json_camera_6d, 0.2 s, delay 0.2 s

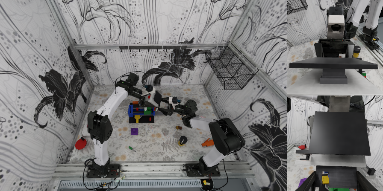R 105 56 785, -97 -23 6, 23 -85 47, 66. L 66 28 760, 91 37 18, -25 84 -49, 80. Camera 895, -1 -64 -77
{"right": {"position": [0.105, 0.056, 0.785], "rotation": [0.054, -0.473, -0.879, 0.233, -0.850, 0.472], "gripper": 0.066}, "left": {"position": [0.066, 0.028, 0.760], "rotation": [0.332, -0.399, -0.855, -0.249, 0.837, -0.487], "gripper": 0.080}}

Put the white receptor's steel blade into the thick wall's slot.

{"right": {"position": [0.105, 0.056, 0.785], "rotation": [0.054, -0.471, -0.880, 0.232, -0.852, 0.470], "gripper": 0.031}, "left": {"position": [0.066, 0.028, 0.759], "rotation": [0.332, -0.399, -0.855, -0.247, 0.838, -0.487], "gripper": 0.039}}
